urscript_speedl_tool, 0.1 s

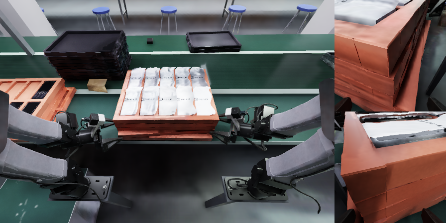R 199 507 317, -89 26 37, 37 -3 93, 81. L -221 509 295, 89 26 38, 40 0 -92, 89. Camera 561, -1 79 61, 100 1 0

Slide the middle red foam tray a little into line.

speedl(in_tool([0.000, 0.005, -0.001, 0.00, 0.00, 0.00]), a=5) # right
rq_move(32) # right
speedl(in_tool([0.000, 0.000, 0.000, -0.01, -0.03, 0.02]), a=5) # left
rq_move(7) # left
